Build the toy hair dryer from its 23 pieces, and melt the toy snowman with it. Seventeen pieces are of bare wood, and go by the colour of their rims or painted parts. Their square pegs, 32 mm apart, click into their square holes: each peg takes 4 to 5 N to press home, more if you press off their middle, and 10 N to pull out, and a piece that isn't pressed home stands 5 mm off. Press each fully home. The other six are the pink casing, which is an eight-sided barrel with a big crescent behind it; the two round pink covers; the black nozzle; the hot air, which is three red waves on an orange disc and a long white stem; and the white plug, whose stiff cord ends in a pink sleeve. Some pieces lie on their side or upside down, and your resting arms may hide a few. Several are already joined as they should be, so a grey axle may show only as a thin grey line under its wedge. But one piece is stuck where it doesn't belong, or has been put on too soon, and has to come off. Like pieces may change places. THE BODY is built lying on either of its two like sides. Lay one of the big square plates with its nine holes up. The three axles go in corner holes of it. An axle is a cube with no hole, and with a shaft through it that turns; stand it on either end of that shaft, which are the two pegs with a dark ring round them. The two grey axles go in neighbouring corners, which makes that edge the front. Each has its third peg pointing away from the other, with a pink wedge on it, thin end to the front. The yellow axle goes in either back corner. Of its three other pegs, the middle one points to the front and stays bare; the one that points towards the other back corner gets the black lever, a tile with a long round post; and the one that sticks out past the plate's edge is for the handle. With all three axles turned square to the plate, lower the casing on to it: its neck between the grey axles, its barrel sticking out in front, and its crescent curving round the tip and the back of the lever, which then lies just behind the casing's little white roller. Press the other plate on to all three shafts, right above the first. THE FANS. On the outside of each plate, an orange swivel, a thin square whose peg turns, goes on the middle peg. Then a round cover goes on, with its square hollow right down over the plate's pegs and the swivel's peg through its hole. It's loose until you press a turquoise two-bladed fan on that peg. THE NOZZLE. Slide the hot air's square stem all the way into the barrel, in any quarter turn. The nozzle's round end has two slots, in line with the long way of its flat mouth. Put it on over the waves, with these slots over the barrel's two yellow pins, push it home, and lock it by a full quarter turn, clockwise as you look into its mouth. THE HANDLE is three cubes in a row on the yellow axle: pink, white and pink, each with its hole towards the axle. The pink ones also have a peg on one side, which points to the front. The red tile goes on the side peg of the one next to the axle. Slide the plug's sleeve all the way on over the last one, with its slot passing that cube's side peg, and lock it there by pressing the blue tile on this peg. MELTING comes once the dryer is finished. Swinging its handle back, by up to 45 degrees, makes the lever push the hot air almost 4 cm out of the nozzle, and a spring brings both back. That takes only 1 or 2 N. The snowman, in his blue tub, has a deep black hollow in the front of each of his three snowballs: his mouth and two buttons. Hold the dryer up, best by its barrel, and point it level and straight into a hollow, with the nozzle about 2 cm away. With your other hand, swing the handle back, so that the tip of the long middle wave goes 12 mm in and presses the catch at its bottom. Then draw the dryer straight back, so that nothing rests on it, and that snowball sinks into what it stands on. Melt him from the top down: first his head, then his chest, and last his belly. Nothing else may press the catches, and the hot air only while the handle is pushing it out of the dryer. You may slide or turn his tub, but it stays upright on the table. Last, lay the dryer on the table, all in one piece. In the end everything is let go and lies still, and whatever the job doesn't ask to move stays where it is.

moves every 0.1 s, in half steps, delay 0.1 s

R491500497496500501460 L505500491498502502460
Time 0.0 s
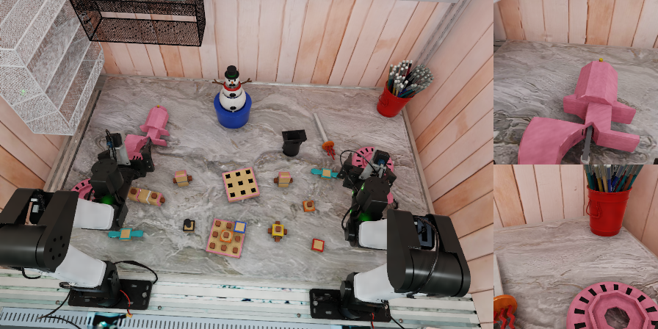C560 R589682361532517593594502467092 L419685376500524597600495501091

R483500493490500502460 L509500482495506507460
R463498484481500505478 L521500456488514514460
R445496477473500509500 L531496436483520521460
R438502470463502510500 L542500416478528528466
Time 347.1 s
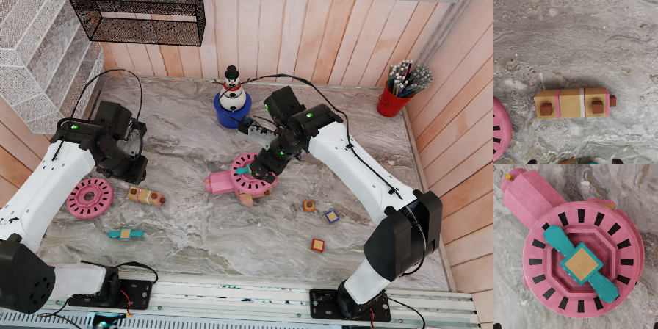C560 R513667350467592519554502584090 L430675345505597522596501473043

R500492502 L499498494494500499500
R500492502 L499498496
R500492500
R500492500
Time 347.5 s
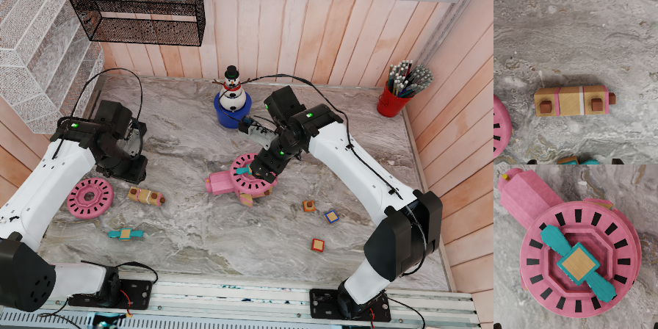C560 R513667350468592520554501584090 L430675345505598521596501473043

R500492500
R500492500
R500492500
R500492500
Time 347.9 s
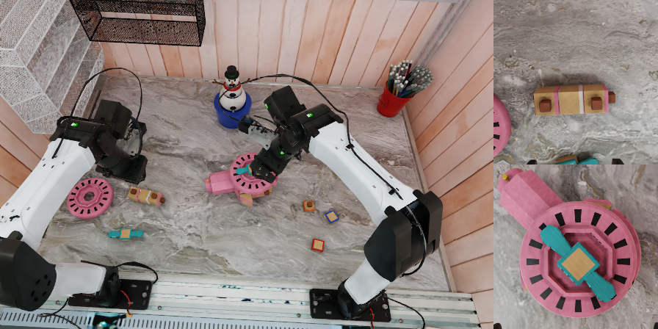C560 R513667350467592521555501584090 L430675345505598520596500473043

R500494500
hold
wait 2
R491520506
R484540511
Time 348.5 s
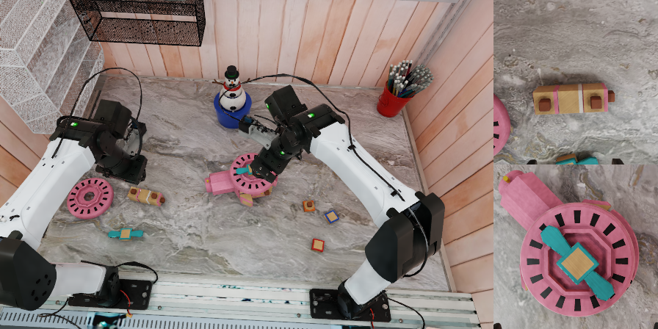C560 R513666350467592521555500584090 L430675344505598519596500473043

R476558514500500502500
R474568517
R473570521
R474572525
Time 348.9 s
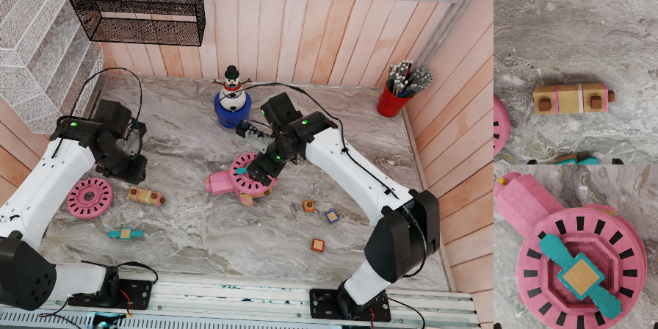C560 R511672351466591522554500584090 L430675344505598519596500473043

R474572523
R475572523
R482554515
R490538512
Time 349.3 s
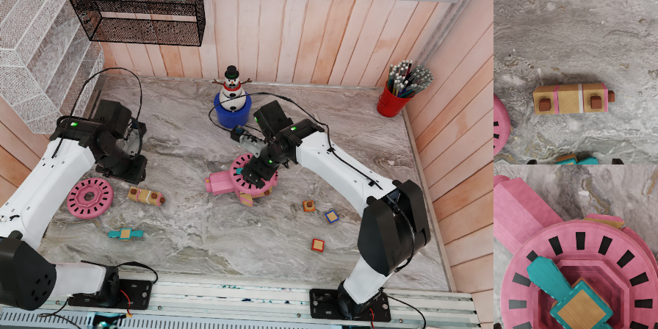C560 R508680353466591522554500584090 L430675344505598519596500473043

R495524507
R497522505
R498524502
R498524500
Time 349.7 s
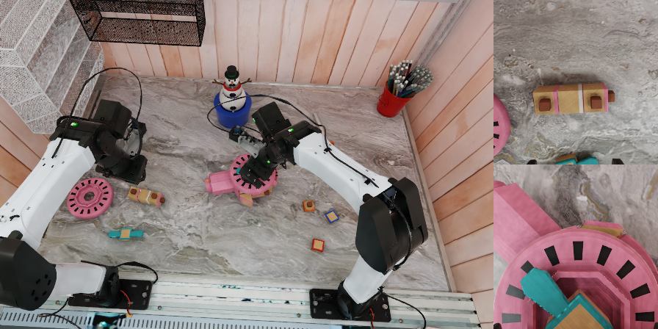C560 R507681354465591524555499584090 L430675344505598519596500473043

R498524500
R500524500
R500524500
R500524500
R500524500
R500524500
R500524500
R500522500
R500516500
R500508498
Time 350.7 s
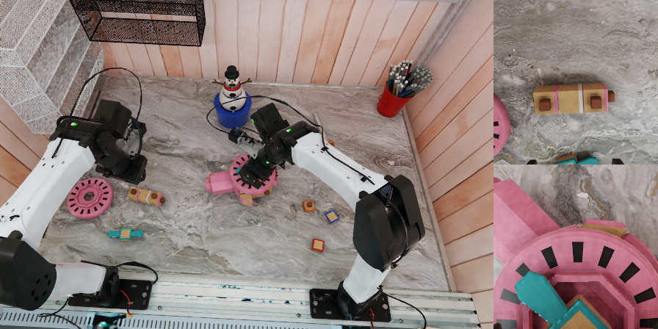C560 R507684354466591522555500584090 L430675344505598519596500473043

hold
hold
hold
R500502498500500500466
R500502498500498500466
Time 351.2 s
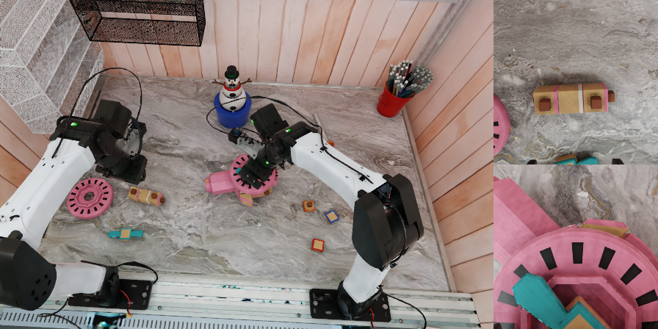C560 R507684355466592522555500584083 L430675344505598519596500473043

R500500500500498500482
R500500500500500500488
R500500500500500500488
R500500500500498500488
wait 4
R500490500 L502498500501498494540
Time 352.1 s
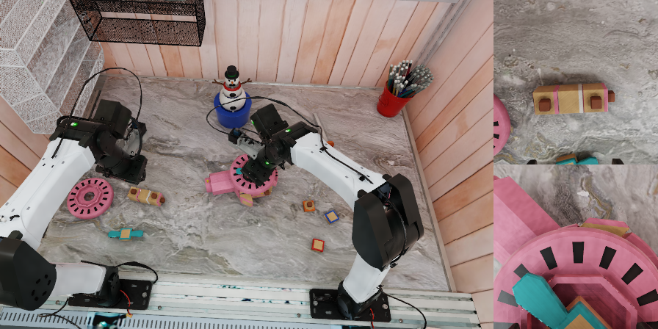C560 R507684354466592522555500584069 L430675344505598519596500473043

R500480498 L506494497502498489540
R500450498 L515488495504498479529
R500420498 L527480491507500468509
R497398496502508510490 L532474488510500462500
